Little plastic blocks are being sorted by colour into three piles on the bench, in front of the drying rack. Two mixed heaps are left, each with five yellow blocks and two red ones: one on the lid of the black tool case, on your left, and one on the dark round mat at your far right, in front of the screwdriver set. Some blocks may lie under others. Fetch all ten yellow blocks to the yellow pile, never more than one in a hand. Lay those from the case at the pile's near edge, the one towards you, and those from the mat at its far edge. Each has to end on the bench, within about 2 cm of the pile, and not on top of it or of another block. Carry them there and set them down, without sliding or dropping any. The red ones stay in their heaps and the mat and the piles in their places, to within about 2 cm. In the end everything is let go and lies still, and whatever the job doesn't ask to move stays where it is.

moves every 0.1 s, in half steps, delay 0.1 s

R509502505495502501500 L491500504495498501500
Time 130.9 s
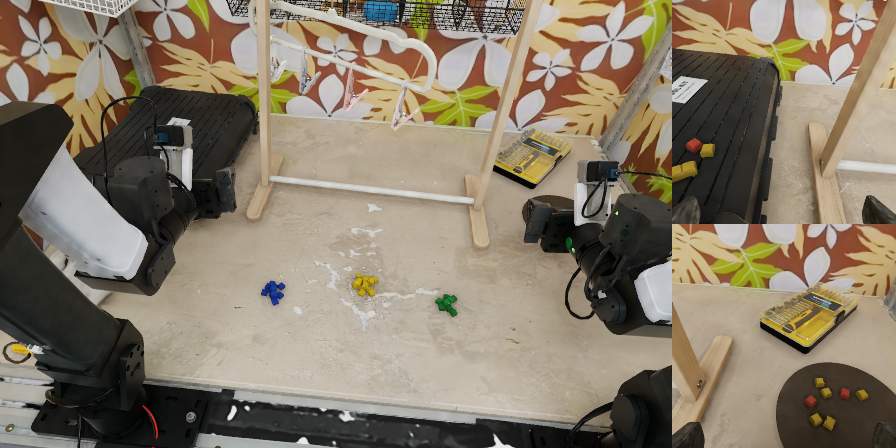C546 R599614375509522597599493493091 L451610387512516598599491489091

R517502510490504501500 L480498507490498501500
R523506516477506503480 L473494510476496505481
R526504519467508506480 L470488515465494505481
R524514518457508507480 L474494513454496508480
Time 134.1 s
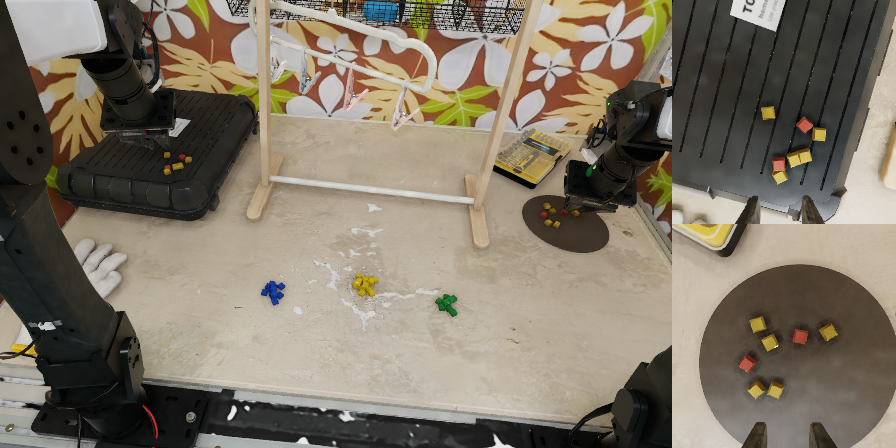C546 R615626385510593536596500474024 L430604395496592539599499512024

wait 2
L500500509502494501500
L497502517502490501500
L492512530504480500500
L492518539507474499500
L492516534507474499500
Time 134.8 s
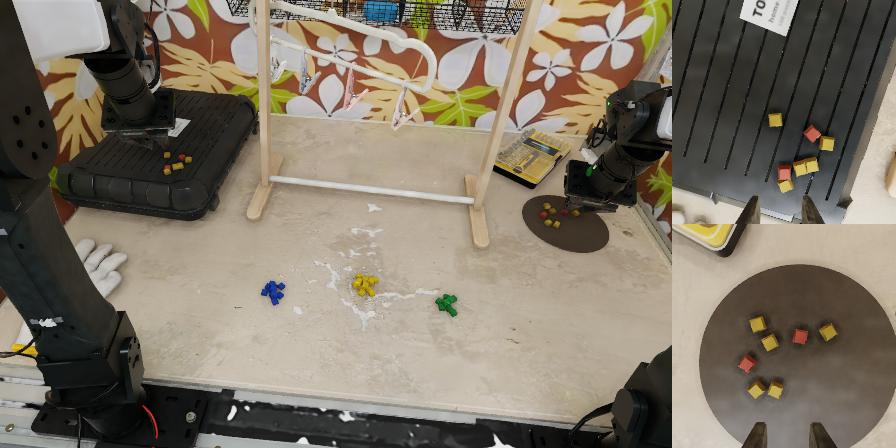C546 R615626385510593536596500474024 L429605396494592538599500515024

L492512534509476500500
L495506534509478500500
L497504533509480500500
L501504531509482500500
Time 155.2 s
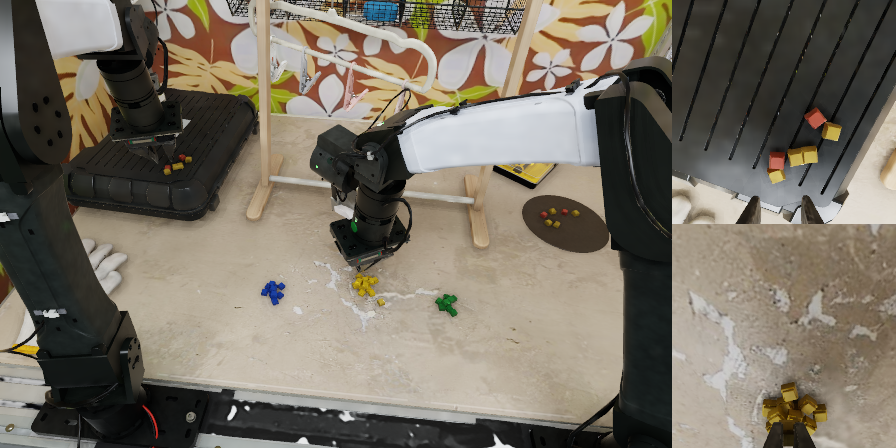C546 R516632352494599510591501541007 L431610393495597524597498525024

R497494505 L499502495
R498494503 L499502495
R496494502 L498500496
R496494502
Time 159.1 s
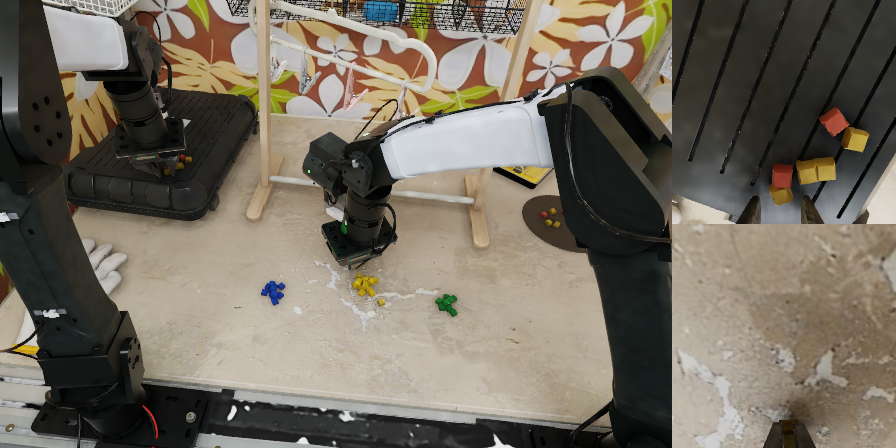C546 R513638357494599511591501542007 L430617391494597523597499526024

hold
R500500500500500500507 L500500500500500500482
R500498500500500500507 L500498500500500500482
R499492502500500500505 L503492502499500497493
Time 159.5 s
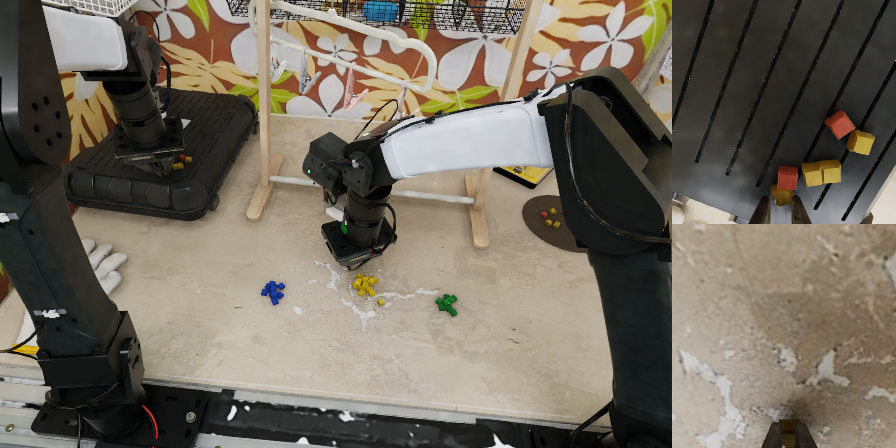C546 R513638357494599511591501542011 L430617392493597523596500526011

R496484502 L505484503
R494468506 L506468506
R491452508 L503452511
R492436507 L503434511
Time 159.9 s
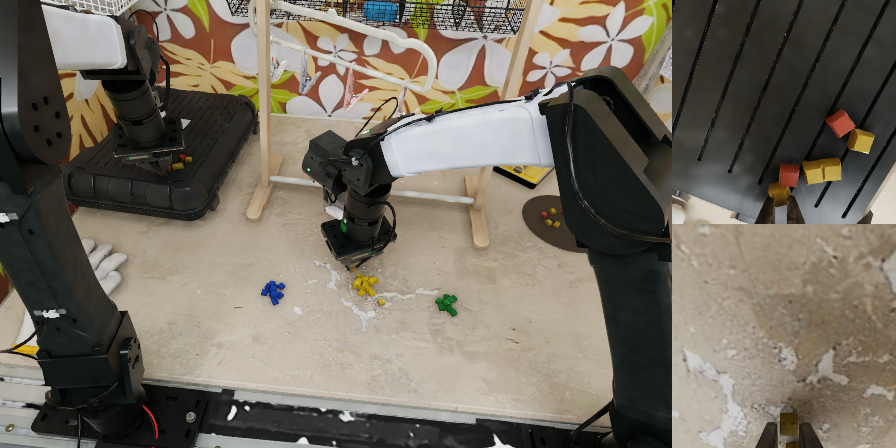C546 R512636358494599511591501542013 L430615392493597523596500526008

R499430502 L504430505
R515422490499504497500 L525434484497508498500
R529414482 L544440467495514497500
R552420474500508500510 L563456453495526497500
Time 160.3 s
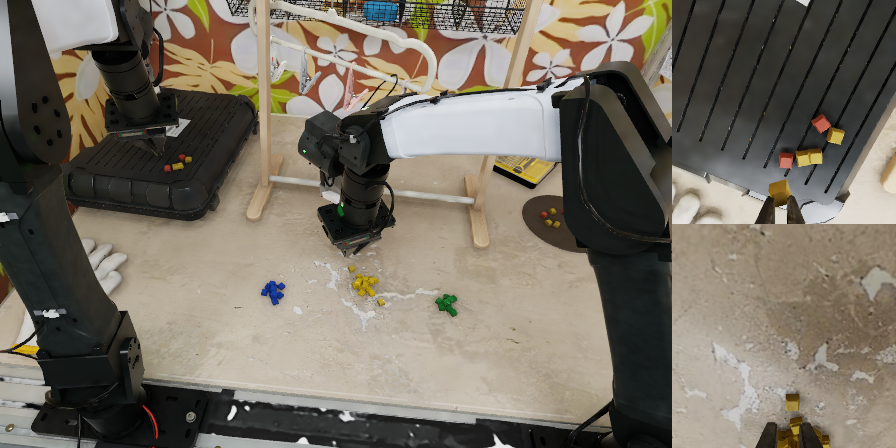C546 R511630359494599511591501542013 L429607394493596526596500527008

R565422470503510502510 L579456451498538499500
R582442469503510502506 L582464450503542499500
R588464467502510501500 L580476449501540498500
R586478471502508501500 L576486451499536497500
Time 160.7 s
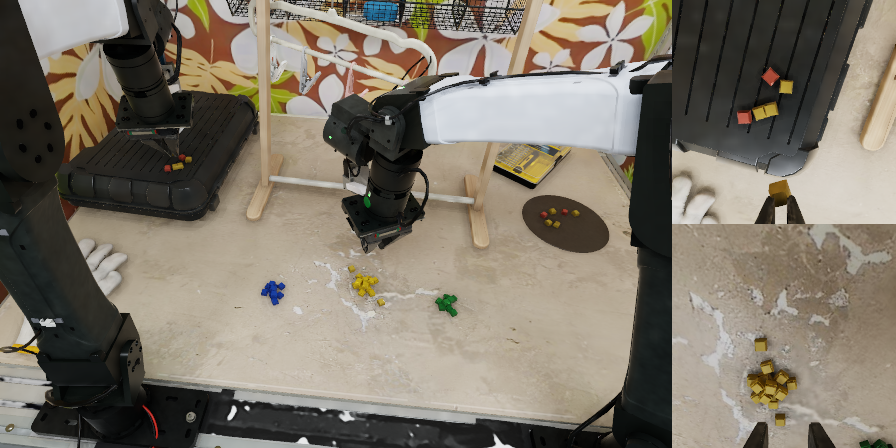C546 R520622354495599511592501540023 L438603388496597524599500513008

R584480479505506503500 L575488457501534498500
R578476485508504507500 L575490457501534498500
R576474488508504507500 L574490459504534498500
R575476494508502507500 L573492461504534498500
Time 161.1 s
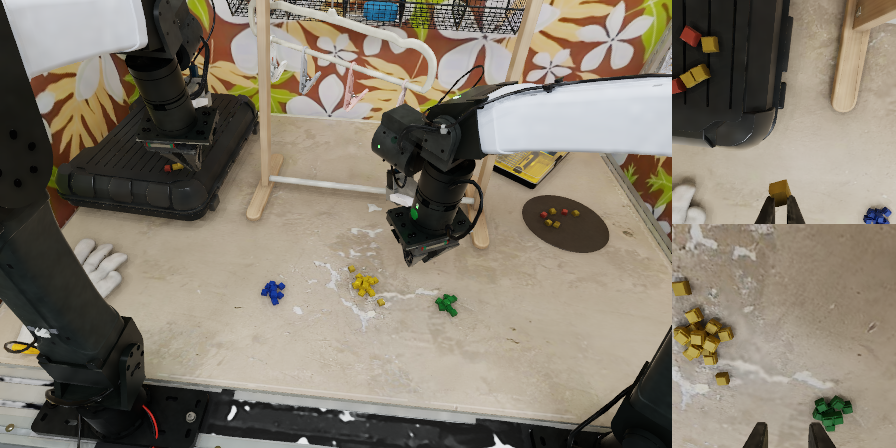C546 R538622348498600508594499534023 L450604379500598522600501494008

R577480498509502505500 L572496463505532496500
R580482497507500504500 L573498465505532496500
R580484502507500504500 L573502465505532496500
R578486508507498504500 L572504467506532497500
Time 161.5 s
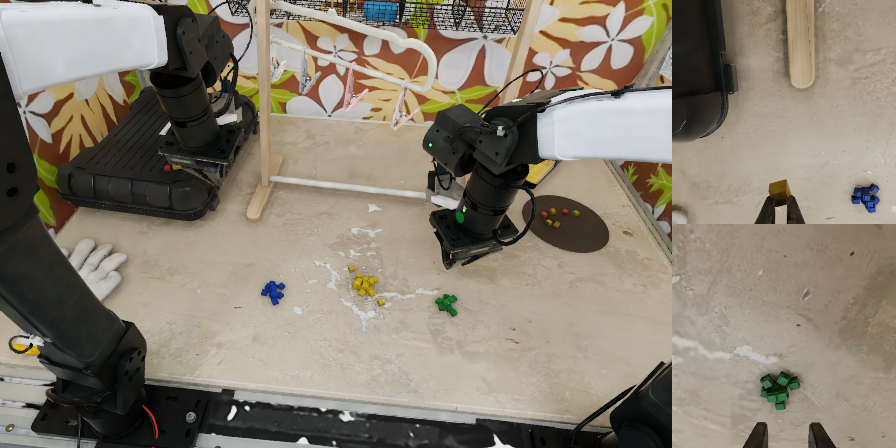C546 R553621347498600509595499530023 L460607373504598521598501479008

R579490511507498504500 L572506467506532497500
R578494517507498504500 L569508468506532494500
R575494522507496504500 L570508471506532494500
R572496527508496502500 L570510471506532494500
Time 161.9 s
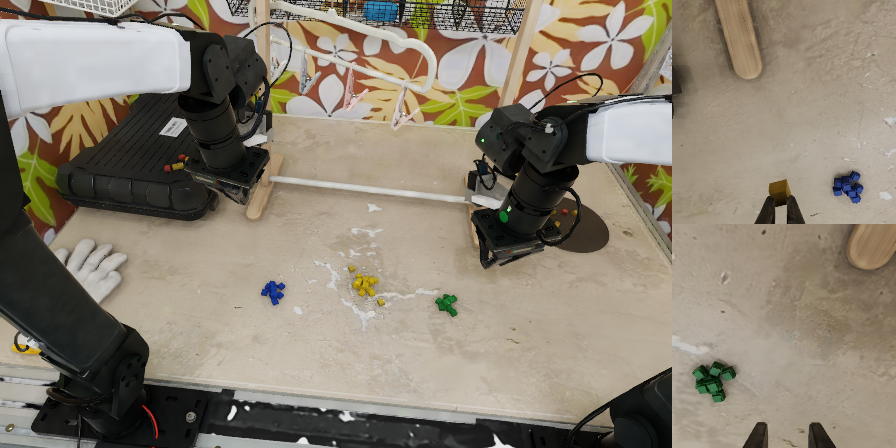C546 R567622348498600509597499526023 L470611367507598519593501464008

R571496533508494502500 L570510471506532494500
R570498540508494502500 L571510469506532494500
R568500543506496501500 L570510471506532494500
R564504553504496500500 L572512470506532494500
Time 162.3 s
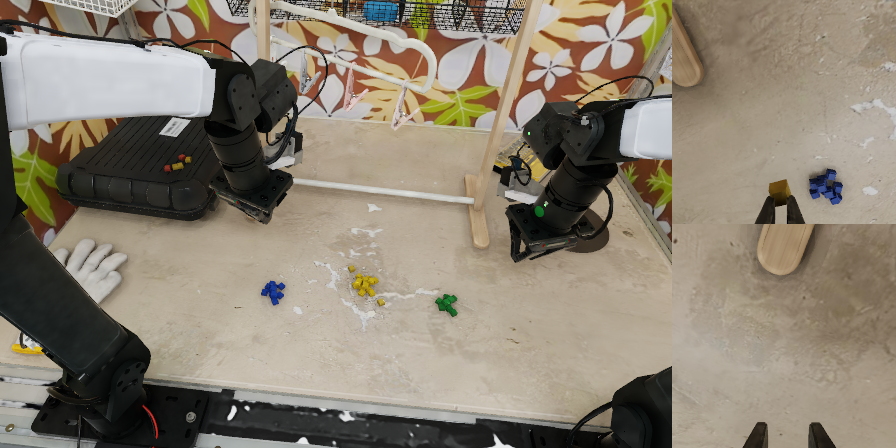C546 R581624353498599511597500523023 L479616362510598518586501450008

R559502561504496500500 L572514470506532494500
R559496570508496502500 L571516469503532495500
R556494576508496502500 L571518469502532497500
R553492576508496502500 L572522467500532496500
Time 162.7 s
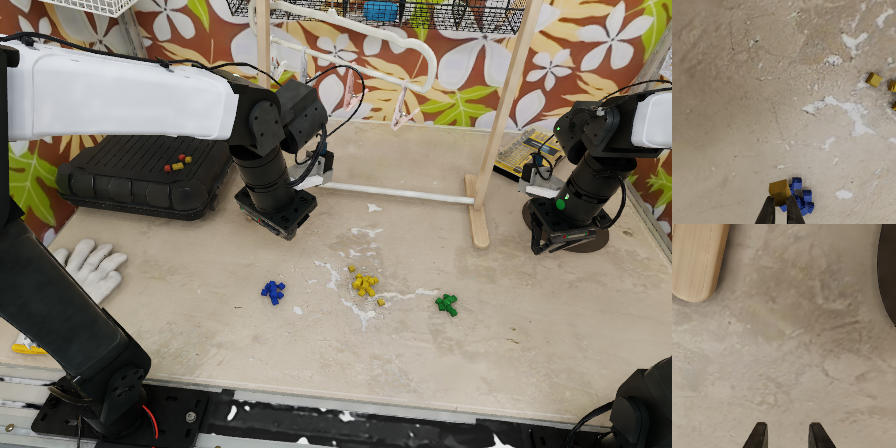C546 R592626360498600509598500521023 L489619356514597518577501437008

R549494579508496502500 L571524464499532497500
R547492580506498501500 L572522463499532497500
R546490581 L574518464499534497500
R544488580504500500500 L575514462500534496500
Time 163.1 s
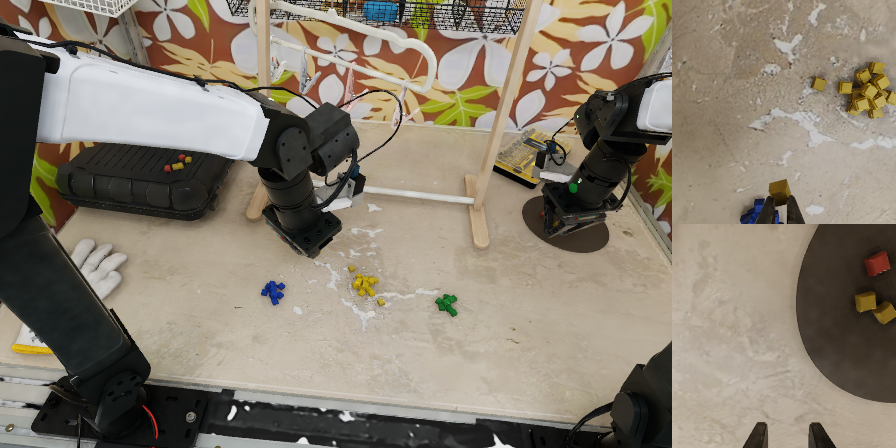C546 R602628373498599511598499520023 L499624351516597516567501425008

R542488577 L576510463500532496500
R537488569501502503500 L578504464500532496500
R530490561 L573498468500528496500
R521492544 L566490478501524494500
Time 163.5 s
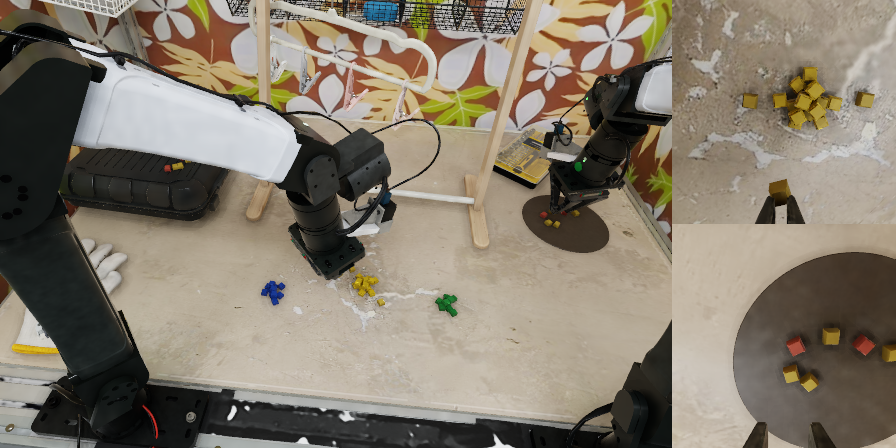C546 R610627387499599514598498519023 L507628345517598512554501416008

R514496531496502502500 L559490481502518492500
R508502523 L554494482501516494500
R506504522 L549496482500514496500
R506504517 L547496486500512496500
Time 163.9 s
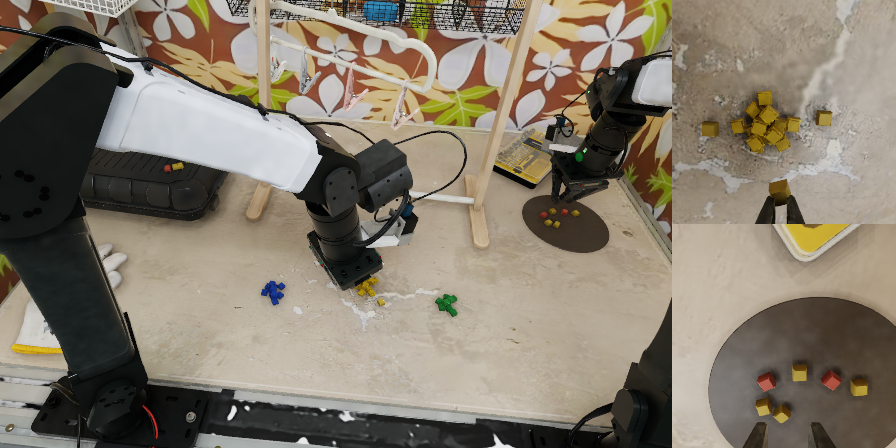C546 R613628393499599514598498518023 L513629342519597511548501412008

R507500516499502502500 L544492488501510494500
R505498515 L538490490501508494500
R503500511 L533494491500508496500
R501504507 L529498494500506496500
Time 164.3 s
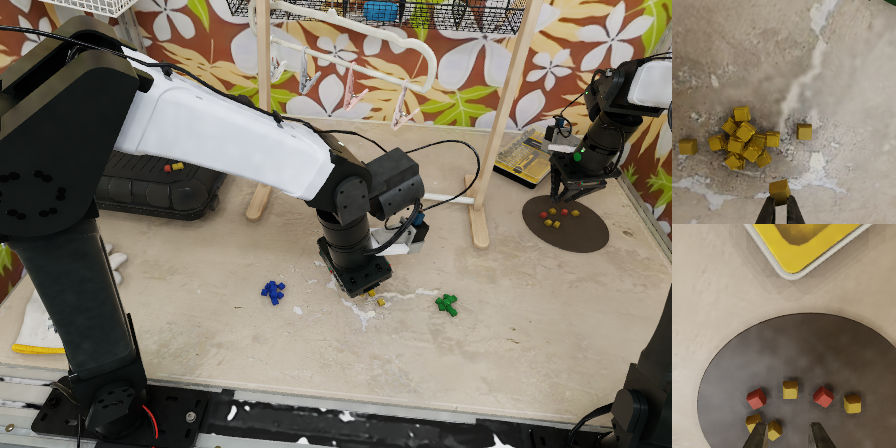C546 R614630395499599513598499517023 L517631340520597511544501410008

R500508504 L528502495500504496500
R500506504 L525498496500504496500
R498504503 L522496494500504496500
L517494494
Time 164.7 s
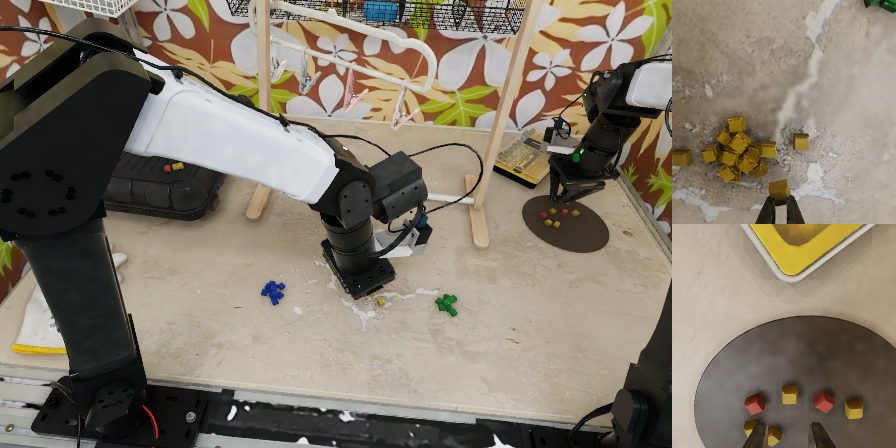C546 R614631395499599513598499517023 L518632340520597511544501410008

L517494494
L516494493
L514494492
L514494492
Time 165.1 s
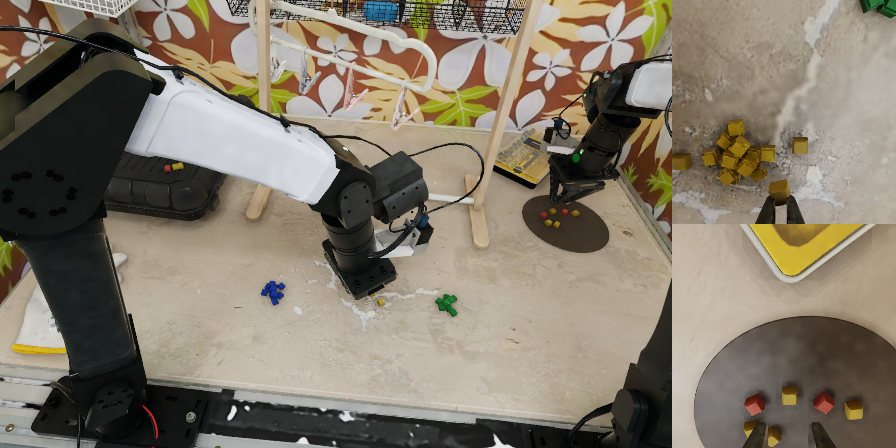C546 R614631395499599513598499517023 L518632340521597511543501410008

L512494495
L508494498
L503496499
hold
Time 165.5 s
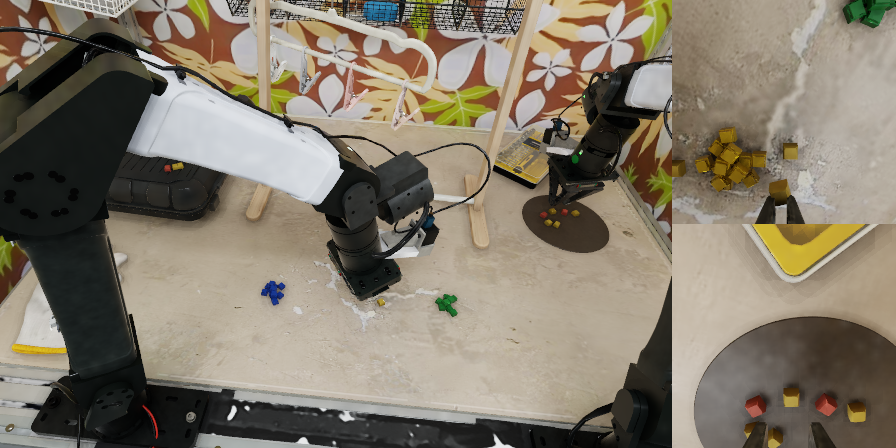C546 R614632395498599512598499518023 L520631340522597511542501409008

hold
hold
hold
hold
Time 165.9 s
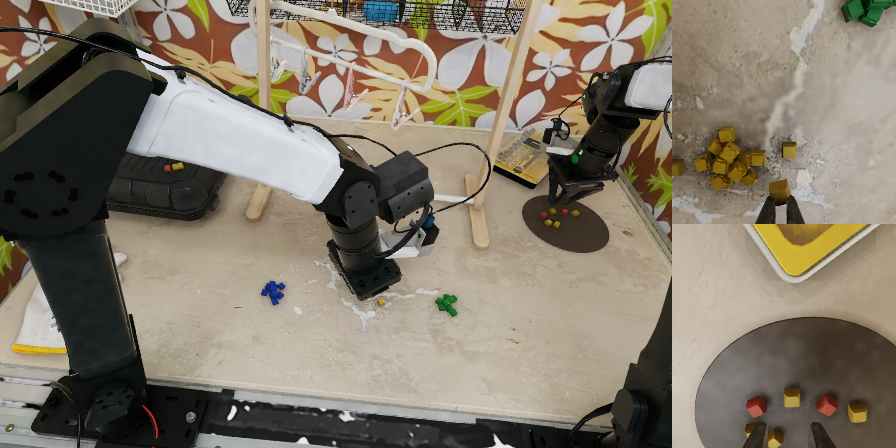C546 R614632395498599512598500518023 L520631339522597510542500409008

hold
R502508501500502500493 L500512500
R502516501500502500493 L501522498
R502520501 L501524498
R503522499 L499526497
R502524497 L495528493
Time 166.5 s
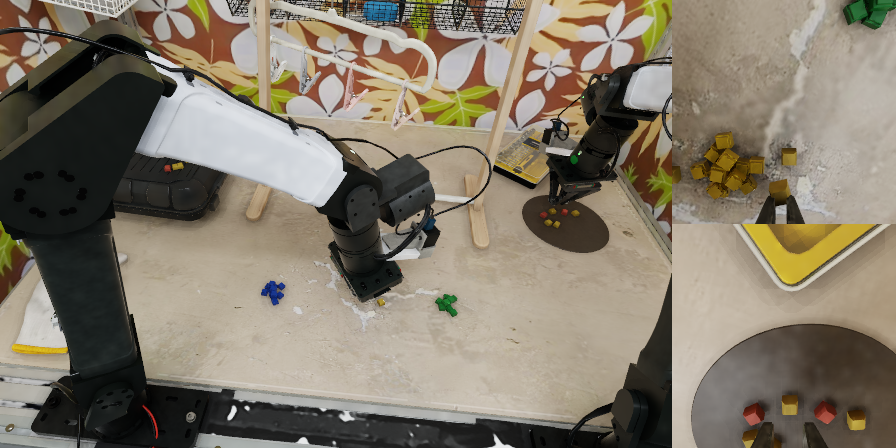C546 R614632396498599513598499518017 L521632340522597510542500409008

R502522492 L494526494
R500520491 L493522492
R501516489 L494516494
R500514491 L494514494
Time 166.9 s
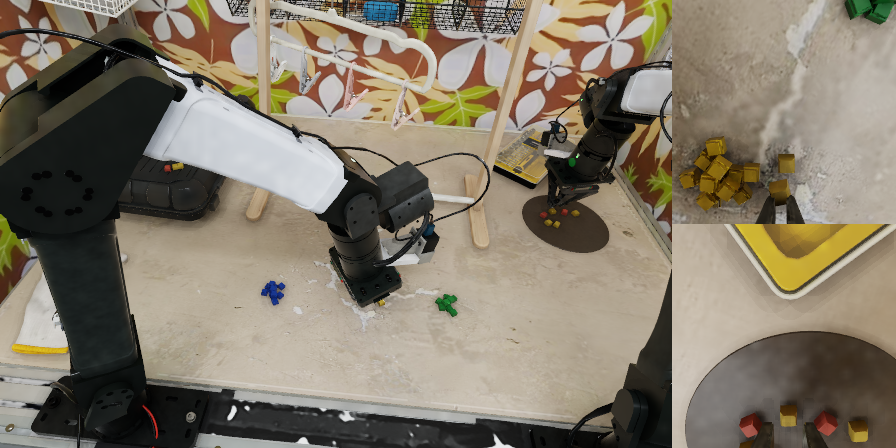C546 R614634397498599514598499518017 L521634339522597510542500409008

R501514489 L493512496
R501512489 L493512496
R500510491 L491512495
R500508496 L491516495
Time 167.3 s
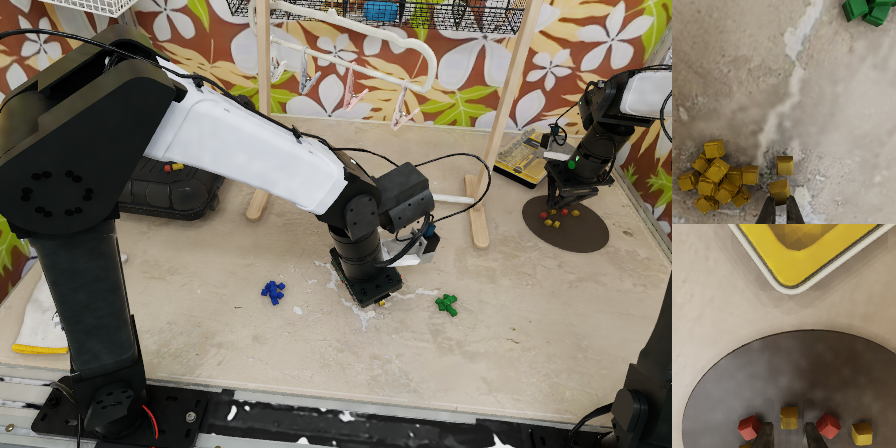C546 R614635396498599513599499517017 L521635339523597511542500409008

R501510498 L491516495
R501510498 L497514498
R500510500 L500512500
R500508500 L500510500
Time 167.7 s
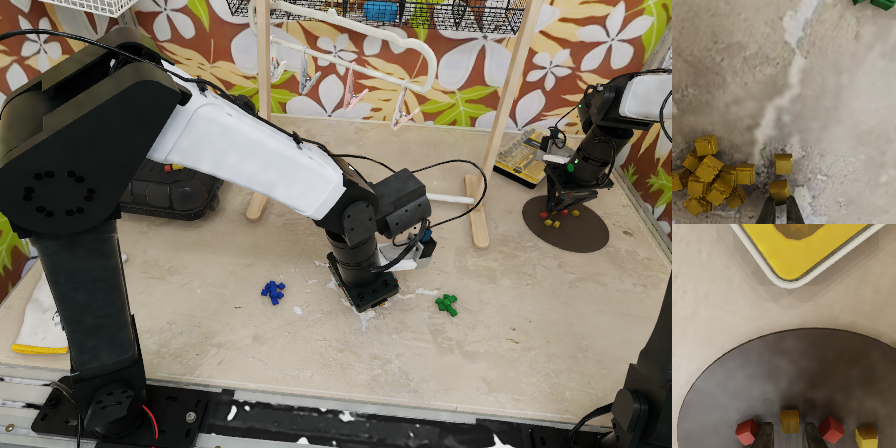C546 R614636396498599512599500517017 L520637339522597510542500409008

R500506500 L497510501
R500504500 L497506501
L497504501
L498504499
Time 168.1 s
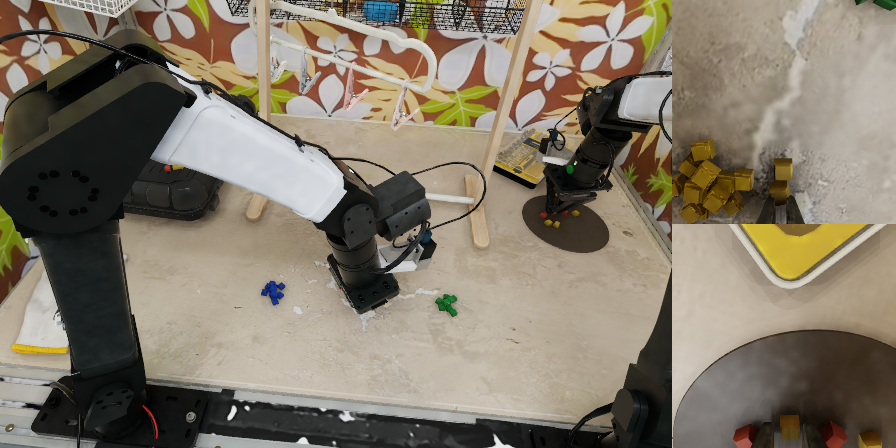C546 R614637396498599512599500517017 L520637339522597510542500409008

L497504501
L497504501
hold
hold
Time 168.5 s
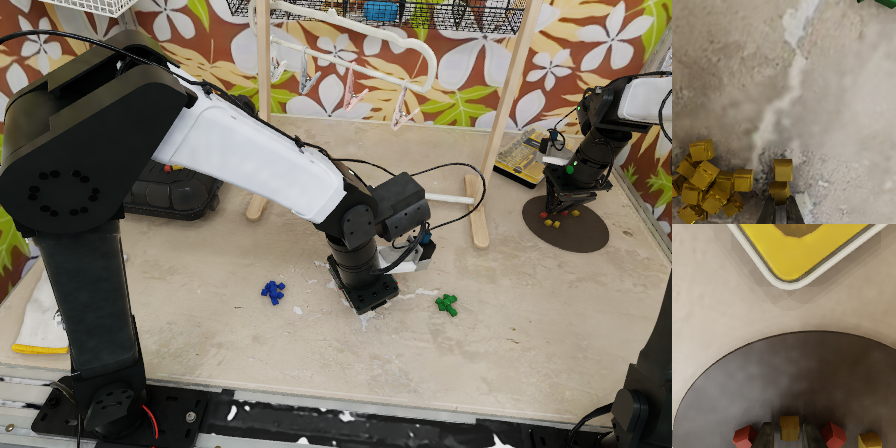C546 R614637396498599513599500517017 L520638339522597510542500409008

hold
hold
R500500500500500500489 L500500500500500500507
R500500500500500500489 L500500500500500500507
R501492503 L502492501500500500505
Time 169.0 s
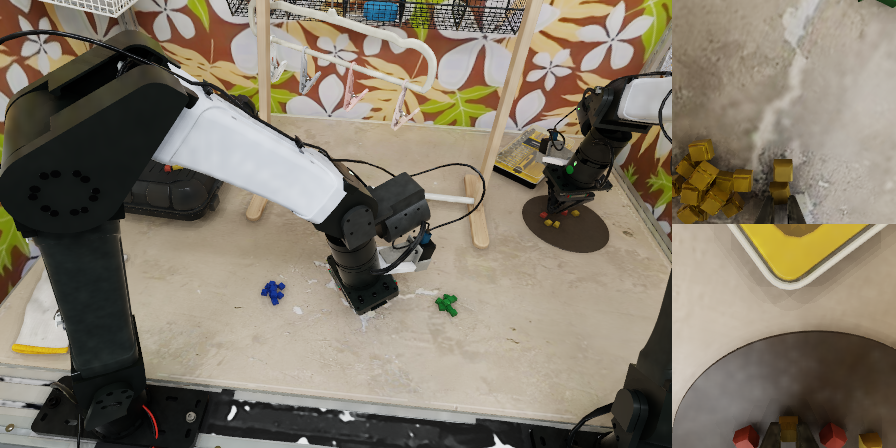C546 R614637396498599513599500517010 L520638338522597510542500409009

R501484503 L503484502
R501468507 L505468503
R502452513 L509452505
R501436510 L510432506
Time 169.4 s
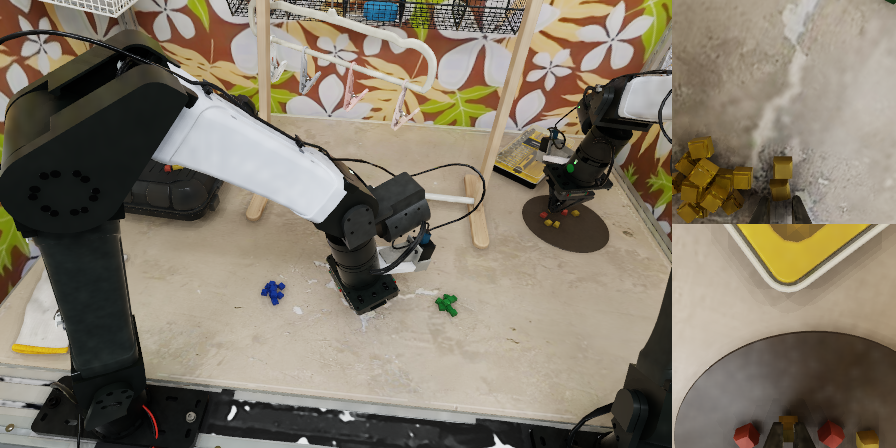C546 R614636396498599513599499517007 L520637338521597510542500409014

R500430500 L509420505
R488434472497492501500 L491410504502494497500
R477434452497486501500 L475402504502488497500
R466442430498478499500 L451412505502472497510
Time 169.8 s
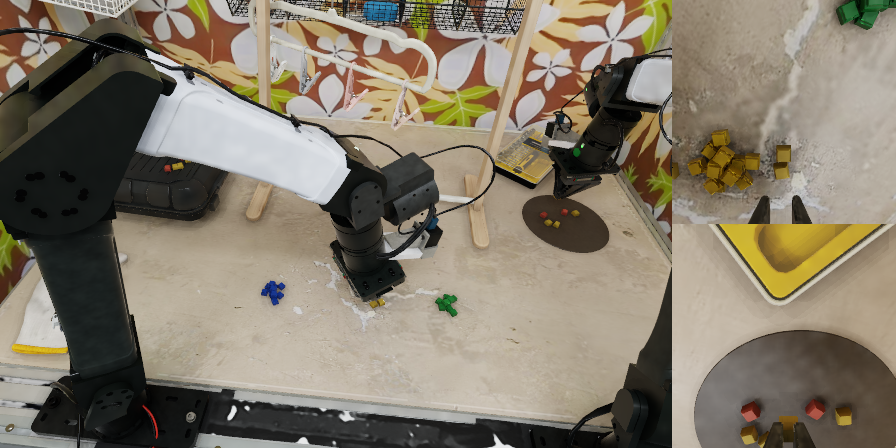C546 R614630397498599513599500517007 L521630339521597510543500410014

R459442422503470499500 L435426505501460498510
R457450425507466499500 L421448510501450498505
R453460437510462499500 L411468511500446500500
R451470444510460499500 L407478514499444502500
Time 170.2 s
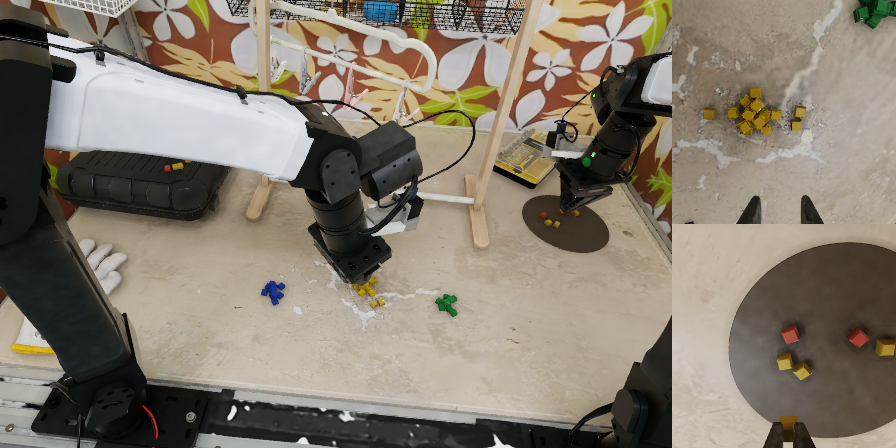C546 R611626384497600508597501524007 L515620339522597513555498416023

R449472448512460500500 L412476517501444503500
R448472450512460500500 L418470522502444501500
R446472449512460500500 L418468522503444499500
R444472452513460498500 L415468523503444499500
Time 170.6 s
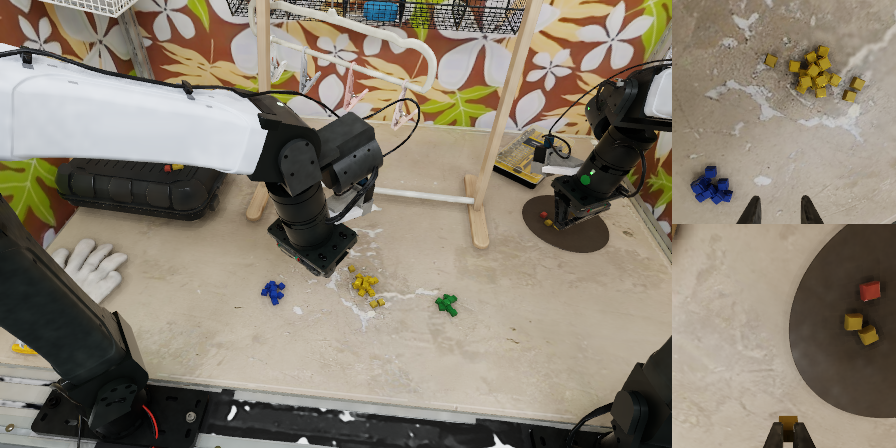C546 R604626373495600507592502540007 L502619341517597516575498434023

R442474453512460500500 L414468522502444501500
R439476454512460500500 L415468523502444501500
R438478455511462501500 L417468524501444503500
R435482456509462500500 L416470526502446504500
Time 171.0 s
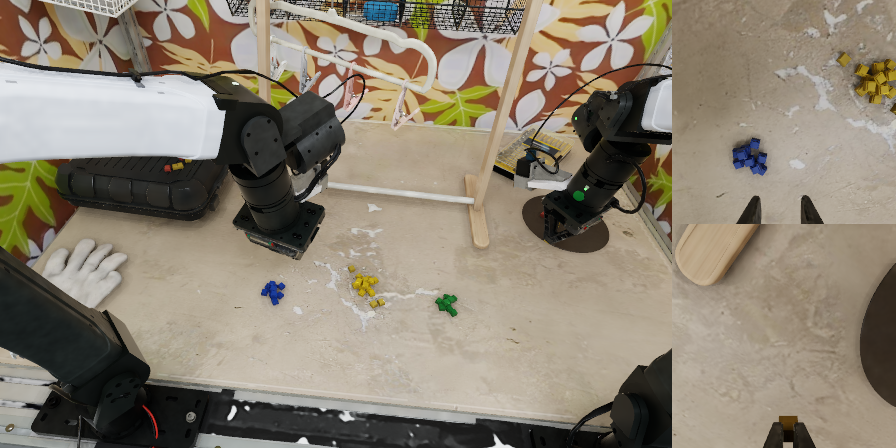C546 R594625363493599508582501557007 L489614345512597521592497461023

R431484459509462500500 L418470527502446504500
R430486462509462500500 L420470531503446502500
R429486464508464502500 L425466535503446502500
R427488470508464502500 L427464539504448500500
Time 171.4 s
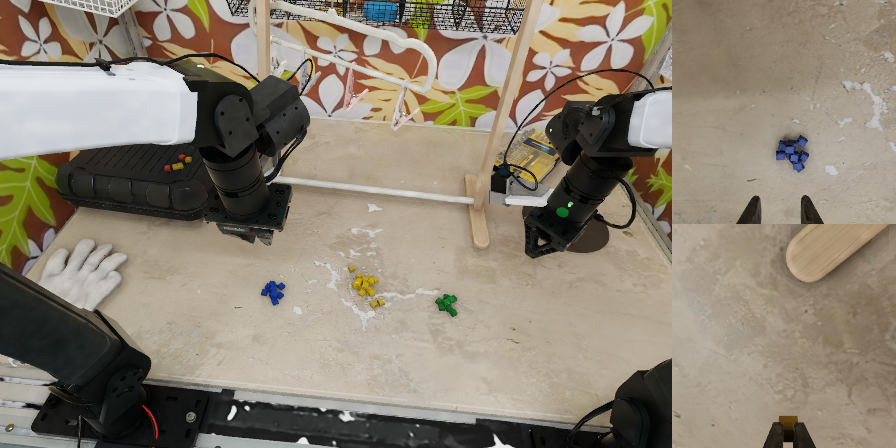C546 R585625356492599507573501569007 L479613349506598521599498485023

R426488472508466502500 L430462545506448501500
R422490476508466502500 L433466549506448501500
R421490478508466502500 L435470550503448502500
R421490485508468502500 L436474551502448504500
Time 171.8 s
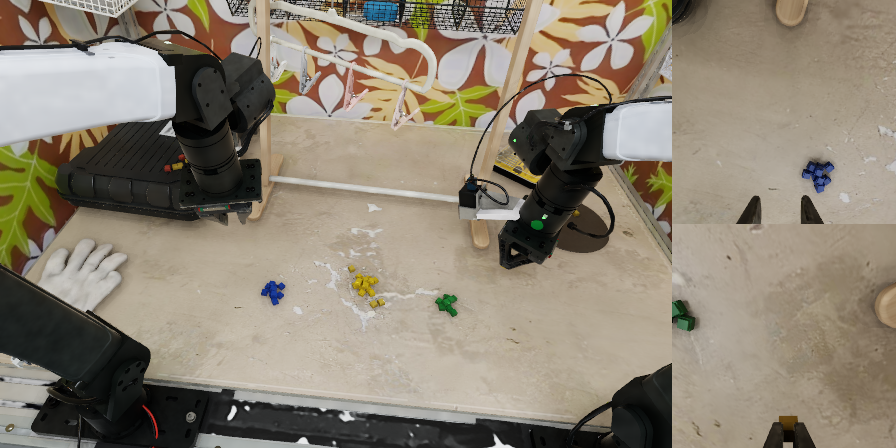C546 R573626351491599505559501580007 L468610356500597523599497513023

R422492488507470504500 L437474554502448504500
R422494495505470503500 L439474555502448504500
R419496500503472502500 L441476556502448504500
R416494510505472503500 L442478557502448504500
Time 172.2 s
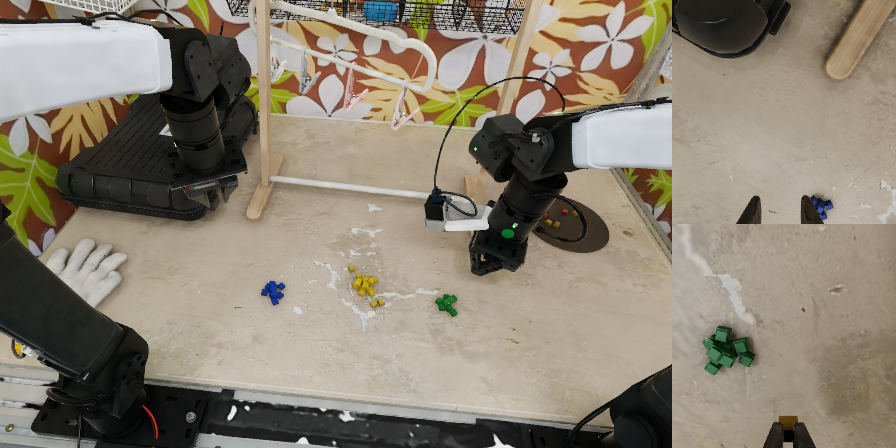C546 R560627347489599504542501591007 L459608366494598521591497542023

R413490515507470504500 L444480558502448504500
R414488518507470504500 L445480561502446504500
R415488520507470504500 L446480562502446504500
R416488521505468503500 L449480561502444504500
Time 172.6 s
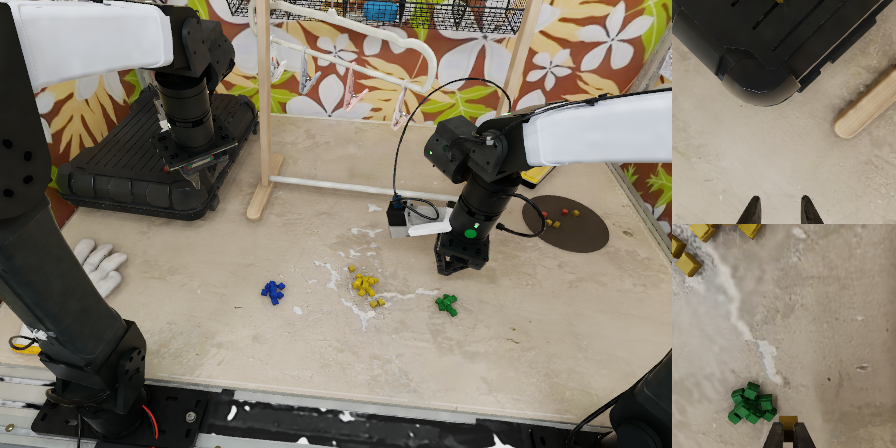C546 R549628348489599502531501595007 L452608375489598519579497561023

R416486521505466503500 L449482561500444504500
R418486522503464502500 L450482559500444504500
R420484519502464501500 L451484557500444504500
R426486517500464500500 L454486552497446505500
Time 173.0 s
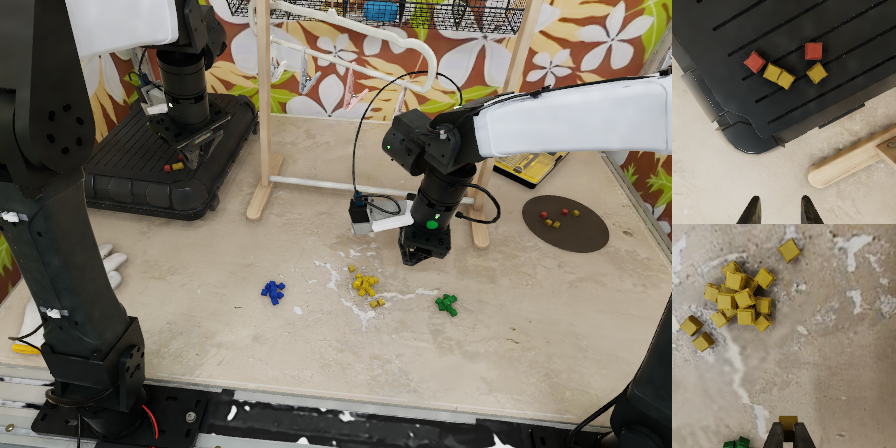C546 R534628353487599503515499599007 L446607389485598516557495582023

R433486512500466500500 L458488545497448505500
R450488506500472500500 L464488530497458505500
R461492501498476499500 L467494518494470506500
R466494499498480499500 L471496511494478506500
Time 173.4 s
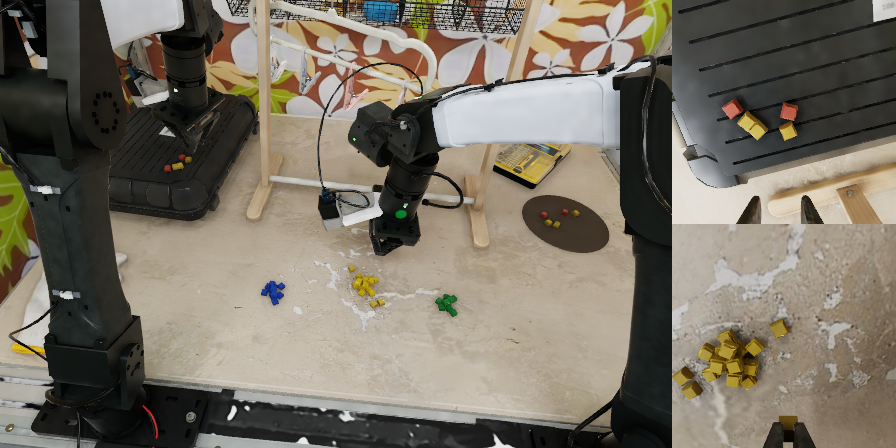C546 R524628358487599502502498600007 L443607399483598513537495593023

R468496500498482499500 L472498512494484506500
R471496498498484499500 L474500508494488506500
R474494497497486501500 L475498507496490507500
R479492497499488502500 L475496504497492505500
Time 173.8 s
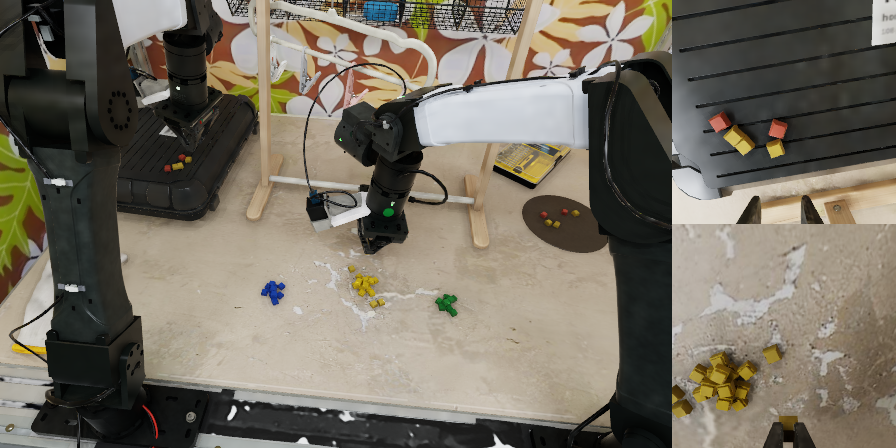C546 R520630359487599501497498600007 L441609402482598510531496595023

R483496493499490502500 L478498499497494505500
R486500492499490502500 L479502497497494505500
R486504492499490502500 L481506496497496505500
R488504493499492502500 L482504495497496505500
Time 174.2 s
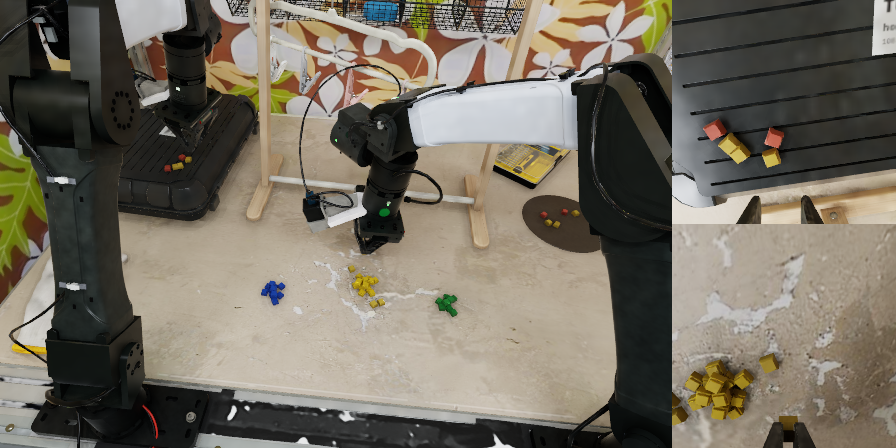C546 R519630360487599501496499600007 L440610403482598510529496596023

R488500493499492502500 L482504495497496505500
R488494493501492503500 L483504493496496507500
R488494493501492503500 L482502492496498507500
R488492493501492503500 L482502492496498507500
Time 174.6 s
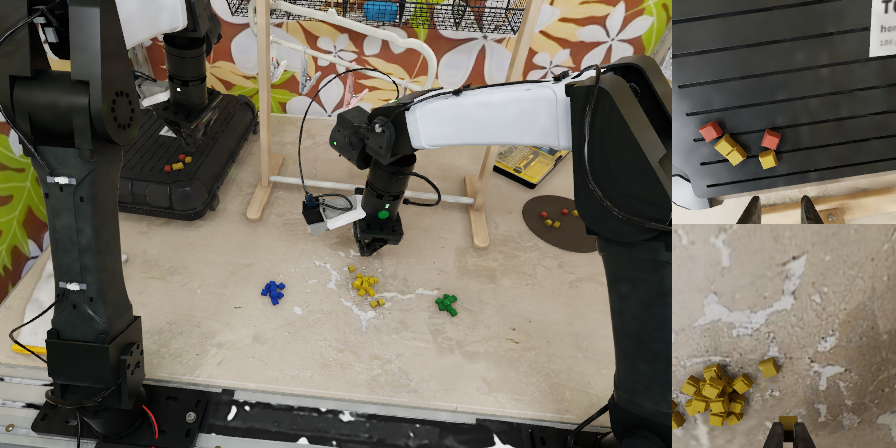C546 R518632360488599500495499600007 L440610404482598510528495596023

R489494491501492503500 L483502490494498506500
R491494492501492503500 L484500491495498504500
R493494496 L488500493
R497494501 L494500494
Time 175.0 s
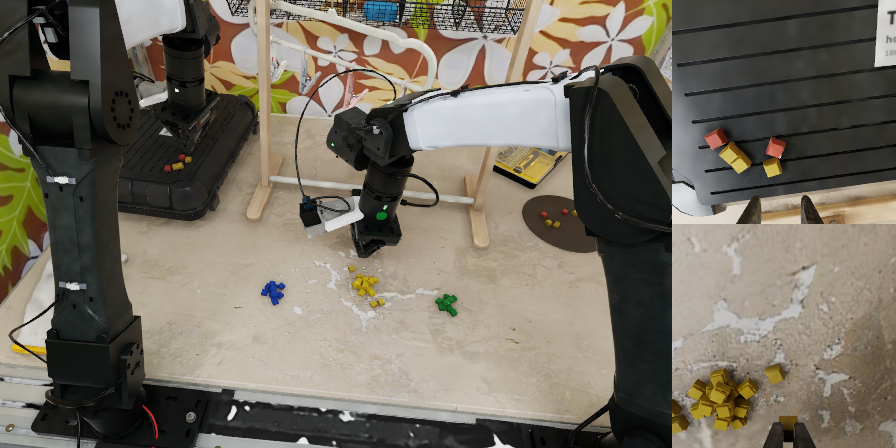C546 R517632359487599500492499600007 L439610403480598509528496596023

R499494502 L498498496
R499494502
R499494502
R499494502 L501496503
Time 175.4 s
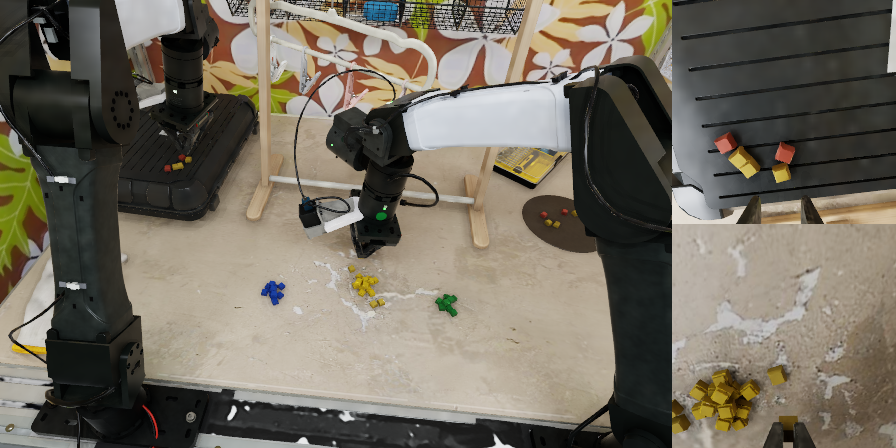C546 R517632359487599499491499600007 L438611402479598507527499596023

R499494502 L502496504
R499494502 L502496504
R499494502 L502496504
R499494502
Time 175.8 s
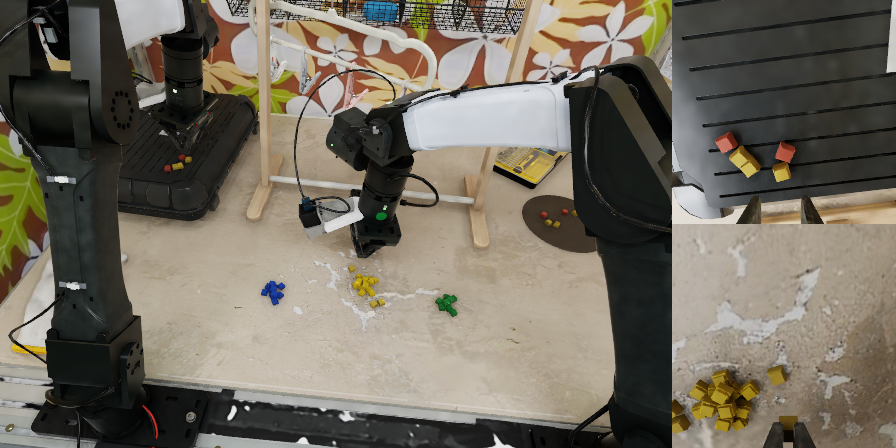C546 R517632359487599499491499600007 L438611402479598508527498596023

R499494502
R499494502
R499496502
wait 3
R501508498 L500510500500500500493
R501518498 L500518500500500500493
R499522497 L500522500
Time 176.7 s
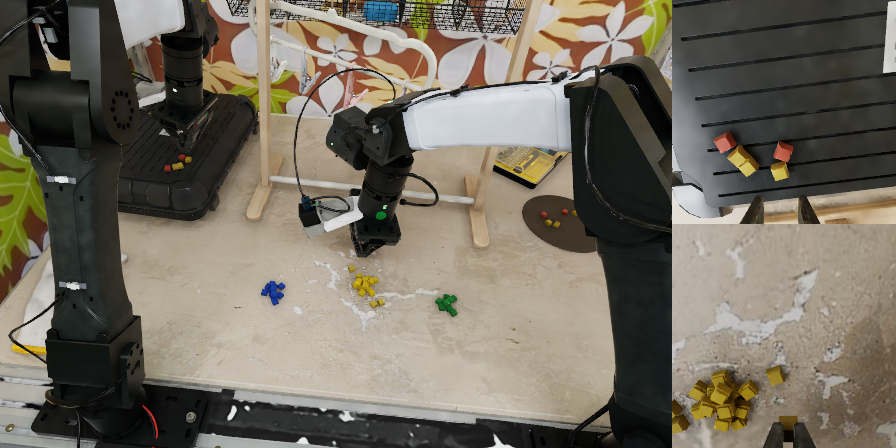C546 R517631359486599500491499600007 L438610403479597508527498596019

R501528494 L499526497
R502530492 L499524497
R502528492 L500520500
R502524492 L500514500
